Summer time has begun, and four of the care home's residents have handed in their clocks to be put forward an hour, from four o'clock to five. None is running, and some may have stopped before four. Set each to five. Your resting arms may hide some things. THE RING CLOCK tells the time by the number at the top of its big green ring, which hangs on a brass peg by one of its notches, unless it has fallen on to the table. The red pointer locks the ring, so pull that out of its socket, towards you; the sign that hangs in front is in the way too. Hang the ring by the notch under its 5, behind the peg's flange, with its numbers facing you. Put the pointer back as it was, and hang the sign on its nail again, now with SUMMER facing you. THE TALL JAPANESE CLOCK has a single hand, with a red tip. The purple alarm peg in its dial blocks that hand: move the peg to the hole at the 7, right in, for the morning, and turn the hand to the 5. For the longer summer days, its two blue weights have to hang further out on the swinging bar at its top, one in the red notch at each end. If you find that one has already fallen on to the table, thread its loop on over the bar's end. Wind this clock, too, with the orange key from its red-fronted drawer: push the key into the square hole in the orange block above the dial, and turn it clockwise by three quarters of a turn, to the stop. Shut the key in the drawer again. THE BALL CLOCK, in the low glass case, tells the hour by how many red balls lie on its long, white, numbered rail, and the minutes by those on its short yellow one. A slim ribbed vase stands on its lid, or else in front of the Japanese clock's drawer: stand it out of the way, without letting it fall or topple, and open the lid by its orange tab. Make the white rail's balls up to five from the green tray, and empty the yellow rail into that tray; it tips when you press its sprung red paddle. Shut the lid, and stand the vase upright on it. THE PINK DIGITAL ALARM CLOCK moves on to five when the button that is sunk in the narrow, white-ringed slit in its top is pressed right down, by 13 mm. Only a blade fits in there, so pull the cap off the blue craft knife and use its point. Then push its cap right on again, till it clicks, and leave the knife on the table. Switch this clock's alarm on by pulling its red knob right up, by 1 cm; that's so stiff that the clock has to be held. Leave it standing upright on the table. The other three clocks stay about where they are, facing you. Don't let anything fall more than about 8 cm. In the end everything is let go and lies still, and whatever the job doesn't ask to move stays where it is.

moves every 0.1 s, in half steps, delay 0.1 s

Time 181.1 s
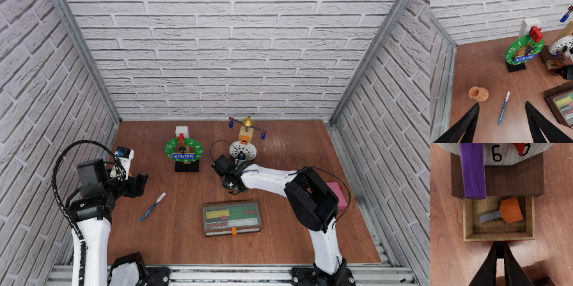C552 R523719365509591542598501478011 L434666345517563576598498479073

R496498453465498508500
R496498453467498507500
R496498456467498507500
R497498465475498506500
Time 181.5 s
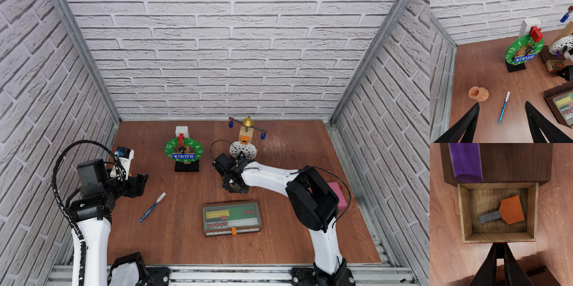C552 R522719361505595531598502478011 L434666345517563576598498479073

R498498473482498504500
R499498476485498503500
R500498477486498502500
R500498480486500502500
